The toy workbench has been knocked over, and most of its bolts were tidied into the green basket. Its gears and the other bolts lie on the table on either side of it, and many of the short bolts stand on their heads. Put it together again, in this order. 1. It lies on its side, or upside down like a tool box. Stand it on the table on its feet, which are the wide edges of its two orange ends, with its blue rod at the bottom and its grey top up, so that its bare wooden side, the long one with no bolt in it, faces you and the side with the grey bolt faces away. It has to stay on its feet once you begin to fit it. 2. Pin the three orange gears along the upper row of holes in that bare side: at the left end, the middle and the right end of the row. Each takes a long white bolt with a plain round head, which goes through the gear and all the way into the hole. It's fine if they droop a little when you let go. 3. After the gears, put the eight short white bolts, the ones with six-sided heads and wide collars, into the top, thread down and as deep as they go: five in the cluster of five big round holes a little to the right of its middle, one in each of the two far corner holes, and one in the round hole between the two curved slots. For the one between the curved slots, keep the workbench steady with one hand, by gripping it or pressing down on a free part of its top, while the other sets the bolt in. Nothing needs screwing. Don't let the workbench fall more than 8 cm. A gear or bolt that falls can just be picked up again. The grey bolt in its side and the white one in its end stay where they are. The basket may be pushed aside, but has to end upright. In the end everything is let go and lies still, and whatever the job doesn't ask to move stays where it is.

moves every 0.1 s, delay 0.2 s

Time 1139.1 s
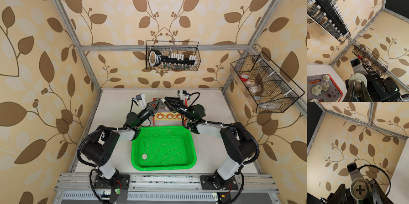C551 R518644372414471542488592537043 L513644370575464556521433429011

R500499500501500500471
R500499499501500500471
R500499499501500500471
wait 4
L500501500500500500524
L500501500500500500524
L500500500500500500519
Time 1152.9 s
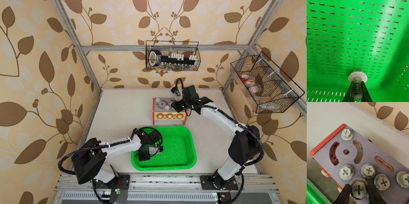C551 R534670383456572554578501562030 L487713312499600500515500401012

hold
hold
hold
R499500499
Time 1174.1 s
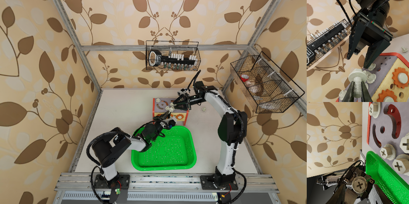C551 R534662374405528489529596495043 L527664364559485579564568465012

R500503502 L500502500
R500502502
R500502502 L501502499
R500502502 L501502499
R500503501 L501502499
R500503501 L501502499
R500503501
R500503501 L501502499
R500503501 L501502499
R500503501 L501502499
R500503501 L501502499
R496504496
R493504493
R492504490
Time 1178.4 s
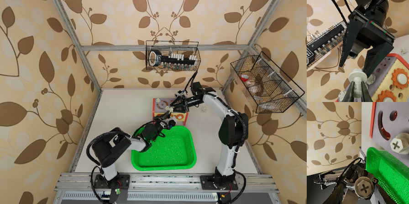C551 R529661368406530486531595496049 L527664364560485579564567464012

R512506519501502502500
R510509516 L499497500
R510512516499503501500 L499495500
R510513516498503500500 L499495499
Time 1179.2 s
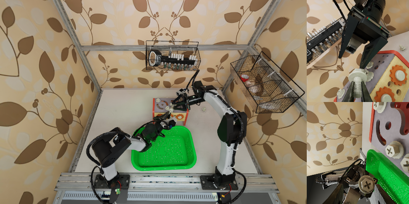C551 R532662373405529488530595496049 L527666364560488579563568463012

L499495500
L500496500
L500497500
hold
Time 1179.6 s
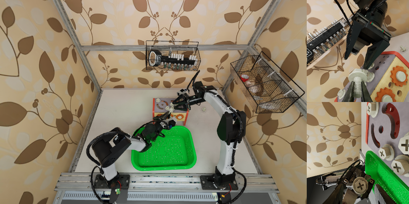C551 R533663374405529488530595495049 L527665364560487579564568463012

hold
hold
hold
R497501495
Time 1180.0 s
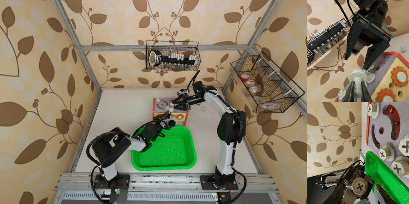C551 R533663374405529489529595495049 L527665364560486579564568464012

R494503491499499500500
R493504488
R493500487
R493494486
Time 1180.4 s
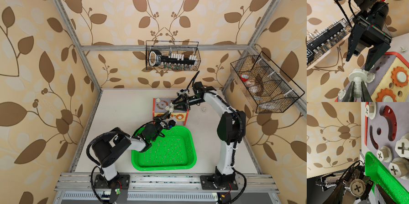C551 R533665374405529489529595493049 L527665364559486579564568464012

R494489487503499501500
R494489486504500501500
R493490486504500501500
R493492486503500501500
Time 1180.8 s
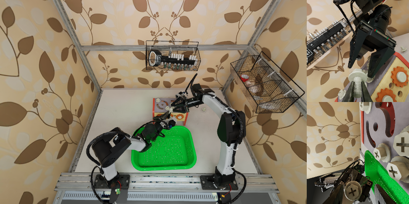C551 R531667372405528488530595492049 L527665364559486579564568464012

R495491490503500501500
R497491492503500500500
R497491492
R497492492503499500500
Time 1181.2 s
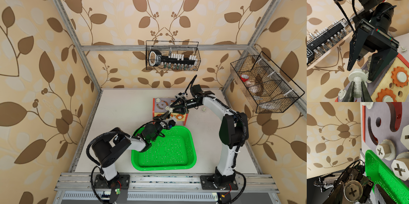C551 R530667370405528488529595492049 L527665364559486579564568464012

R498492492503499500500
R498492492503499500500
R499492493
R500496496
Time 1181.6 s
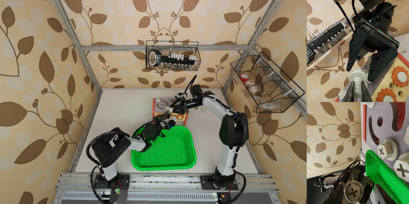C551 R529666370405528488529596492049 L527665364559486579564568464012

hold
R501503501
R500504501
R500503501
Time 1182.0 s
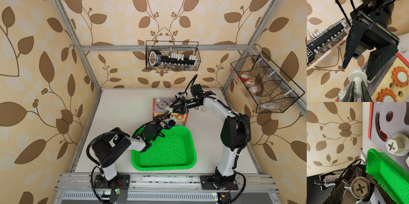C551 R529664368405527488528596495049 L527665364559486579564568464012

R500503501
R500503501
R500503501
R500503501
R500503501
R500503501
R500503501
R500502501
R500502501
R500502501
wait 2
R500501501499500500460
R500501501499500500460
R500502501499500500470
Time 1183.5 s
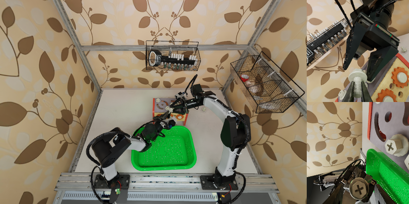C551 R529664368405528489529596495040 L527665364559486579564568464012

R500501500499500500471
R500501501499500500471
hold
hold
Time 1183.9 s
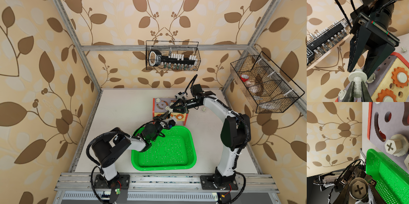C551 R529664368405528489529596495030 L527665364559486579564568464012

hold
hold
hold
hold
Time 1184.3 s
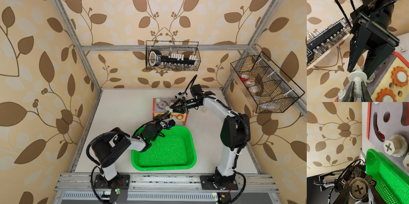C551 R529665368405528488529596494030 L527665364559487579564568463012

L500499499501500500523
L500499499501500500523
L500499499501500500518
hold
hold
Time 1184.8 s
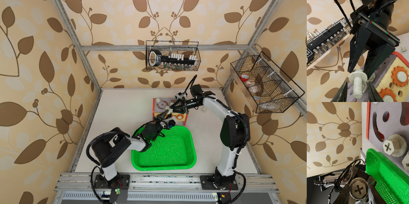C551 R529665368405528488529596493030 L527665364559487579564568464034

hold
L492502487
L484505475
L484507476
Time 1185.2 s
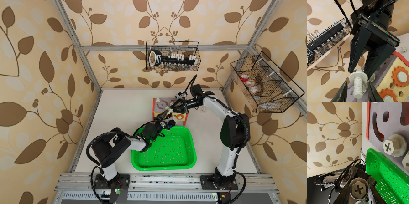C551 R529665368405528488529596493030 L527665364559486579564568464034

R509497509506500497490 L490505485
R517496519510500494490 L495504497
R516497517516499491490 L495509500
R515504509518499488490 L496510500498498502500
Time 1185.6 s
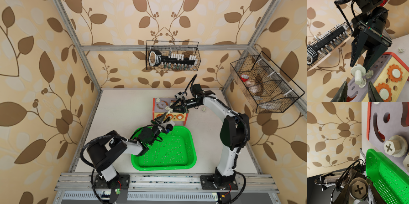C551 R529663370405529489530595496030 L524664358560484578564568464034

R511508500518498486490 L496510500498498502500
R509505499521498485490 L497510500498499502500
R508498501525498485490 L498507500
R508493500527498485490 L499505500
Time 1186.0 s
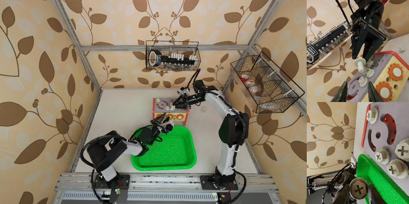C551 R534664375409541495540591511030 L523664358559484579565568465034

R508488501529499485490 L500503501
R509488502529499486490 L500502500
R509492503528500485490 L500502501
R509495505528500485490 L500502501
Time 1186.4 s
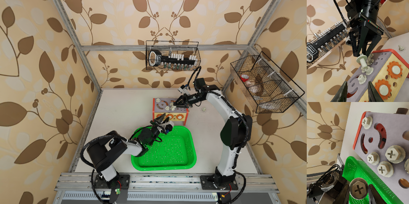C551 R536664376416554504552580530030 L523665358559485579564568465034

R509496506528500485490 L500502501
R509494507528501485490 L501502500
R510492509529501485490 L501502500
R510491510529502485490 L501502500
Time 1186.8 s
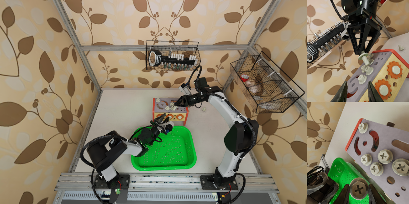C551 R538664376424563517563563546030 L523665358559485579564568465034

R510490511530502485490 L501502500
R510489511530503485490 L501502500
R510487512530504485490
R511485513530505486490 L500502500
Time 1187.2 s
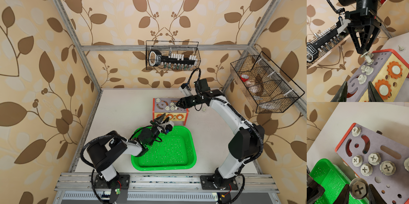C551 R541664377435569532571541557030 L523665358559485579564568465034

R511485515531506486490
R512485515531506486490
R508490514523505489490
R505493513516503493490
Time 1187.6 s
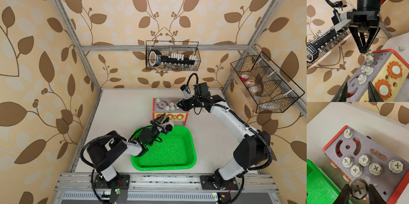C551 R543665378446569549577517562030 L523665358559485579564568465034

R502496511511502496490
R501500507508501497490
R499503505505501498490
R498503504504500499490
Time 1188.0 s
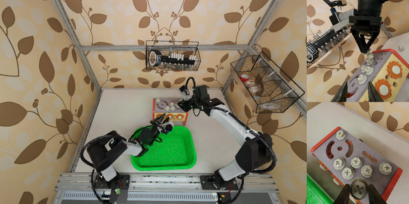C551 R544665380453567557579503561030 L523665358559485579564568464034

R498504505504500499490
R498507505503500499490
R498507504503500499490
R498505504503500499490
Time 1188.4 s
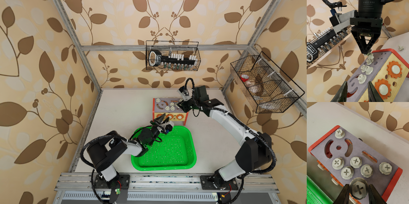C551 R544666380454568558579502561030 L523666358559486579564568464034

R498504504503500499490
R498502505504500499490
R499502505504501500490
R498502505503500500490
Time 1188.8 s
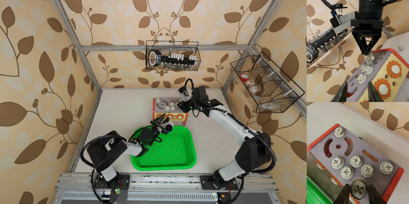C551 R544667380454568557579502561030 L523666358560486579564568464034

R499501504
R499498503
R499499502
hold
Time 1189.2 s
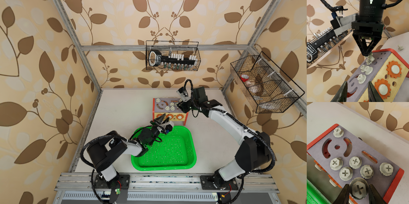C551 R544668381455567558579500561030 L523666358560486579564568464034

hold
hold
hold
R500504498498500499490
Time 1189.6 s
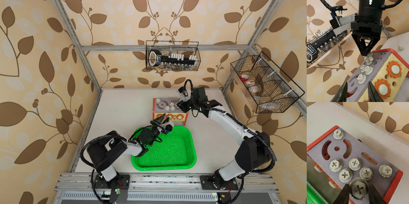C551 R544667382454566559579500561030 L523666358560486579564568464034

R498507498496500498490
R498508497495500497490
R499508497496501498490
R501504498497501499490
R501498499
R501498499
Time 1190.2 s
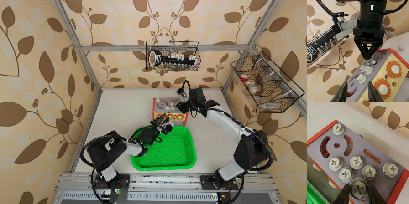C551 R543671381456569557579500562030 L523666358560486579564568464034

R501498499
R501498499
R501498499
R501498499
R501498499
R501497500
R501497500
R500496501
R500497501
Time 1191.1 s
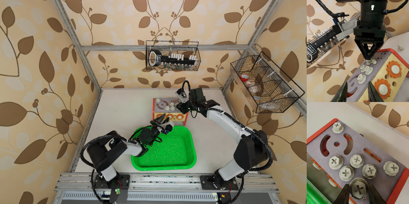C551 R543671381456570556579500561030 L523666358560486579564568464034

R500498501
hold
hold
hold
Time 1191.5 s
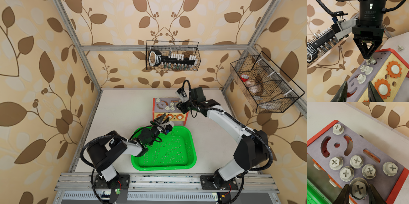C551 R543670381456570556579501561030 L523666358560486579564568464034

R502500502
R503500503
R503502503
R501504502
R501506502
R501508502
R501508502
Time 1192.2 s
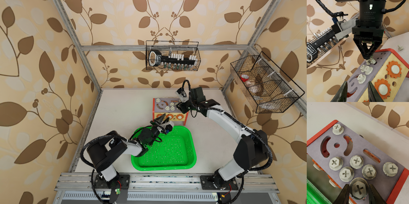C551 R543670381456570556579501561030 L523666358560486579564568464034

R501507501
R502507501
R502507500
R502508500
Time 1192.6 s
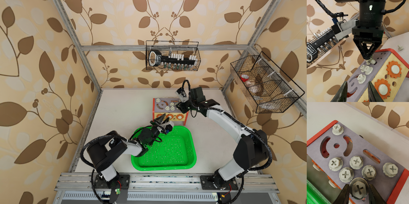C551 R543671381456570556579501561030 L523666358560486579564568464034

R502508500
R501506500
R500502501
hold
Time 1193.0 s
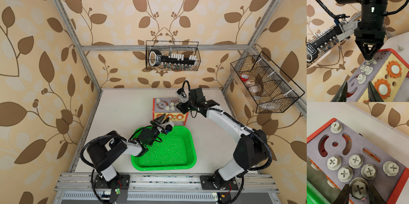C551 R543672381456570556580501561030 L523666358560486579564568464034

hold
hold
hold
hold
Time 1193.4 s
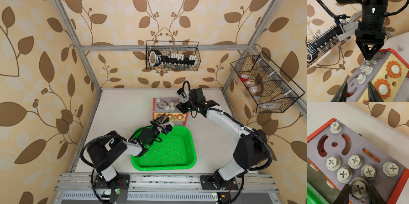C551 R543672382456570557579501561030 L523666358560486579564568464034

hold
R498503498
R497505496
R497507497
R498507498
R498506500
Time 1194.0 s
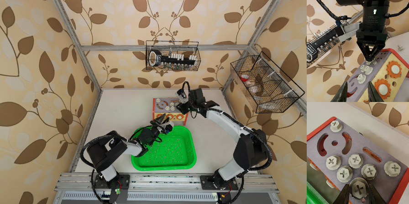C551 R543674381456570556579501561030 L523666358560486579564568464034

R498506500501500499490
R498506501
R498504501
R498502500
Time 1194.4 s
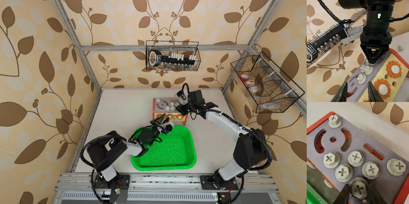C551 R543677381456570556579501561030 L523666358560486579564568464034

hold
hold
hold
hold
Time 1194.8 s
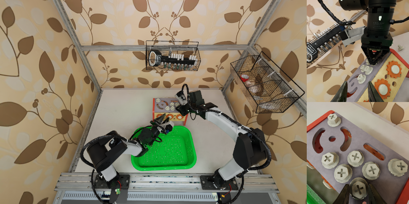C551 R543677381456570556579501561030 L523666358560486579564568464034

R499500499500501499514
R499500500500501499514
R500499500500501500512
hold
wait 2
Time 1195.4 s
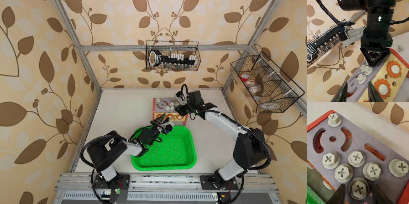C551 R543678381457570556579500561043 L523666358560486579564568464034

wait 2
R513484500498503500500
R526468501496505499500
R538470504495508498500
R546478508494510498500
R548497503490510497500
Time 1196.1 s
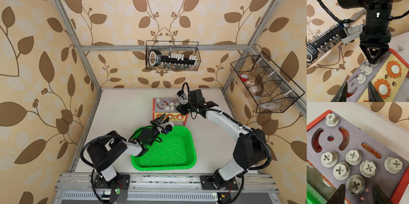C551 R546674382459572556581500559043 L523666358560486579564568464034

R534504498490506497500
R532505501491505497500
R534507503491506497500
R541508506490507496500
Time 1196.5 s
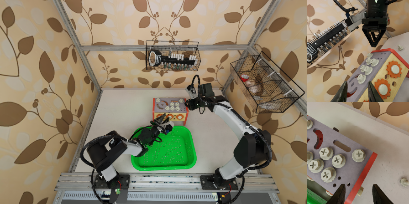C551 R560670385467575557588502548043 L523666358560486579564568464034

R534505505492506497500
R533507505491506497500
R534511504490507497500
R539513507489509496500
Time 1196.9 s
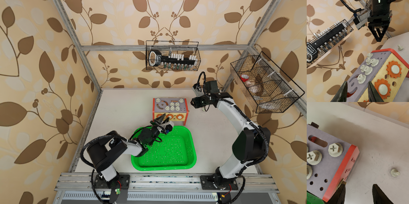C551 R572673389474580554592503540043 L523666358560486579564568464034

R534512504491507496500
R532516504490508496500
R531520504489509497500
R535524508489511497500
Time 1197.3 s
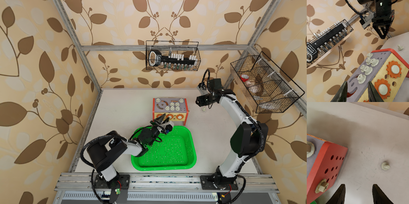C551 R582676392481585550595503530043 L523666358560486579564568464034

R528521504490509497500
R527523504490510497500
R525524506489511498500
R527528509489512498500
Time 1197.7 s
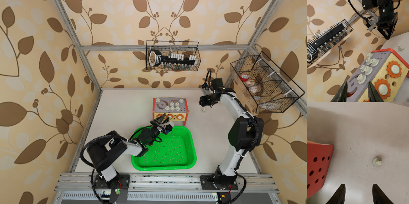C551 R591684395488589543598503521043 L523666358560486579564568464034

R523526504490510498500
R522524500490510498500
R518517500491509498500
R517514502493508499500
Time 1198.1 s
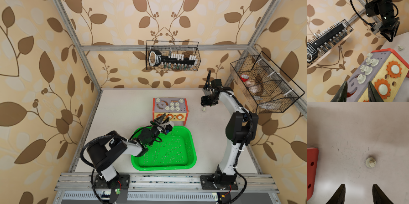C551 R597692399494593537599502512043 L523666358560486579564568464034

R516514500493507499500
R515514497492506499500
R512511497493505499500
R510509497494504499500
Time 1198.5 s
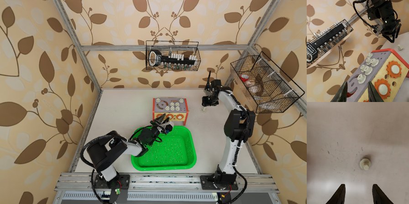C551 R601696401498594533600501505043 L523666358560486579564568464034

R509509495494504500500
R510509496494504500500
R511509496494504500500
R509508495494503500500
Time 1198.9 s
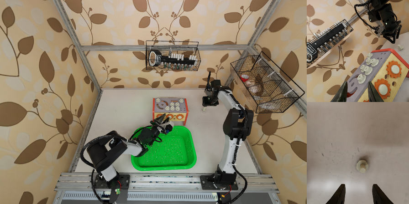C551 R603699402499595531600500501043 L523666358560486579564568464034

R506506493495502500500
R505504493495502500500
R504502493496501500500
R504502493496501500500
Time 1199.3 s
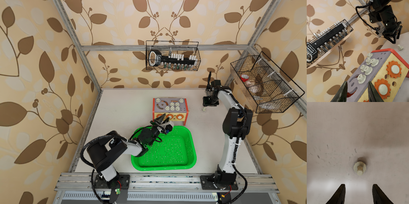C551 R604701403500595530600500499043 L523666358560486579564568464034

R504503493496501500500
R503502494496501500500
R502502496
R501502498
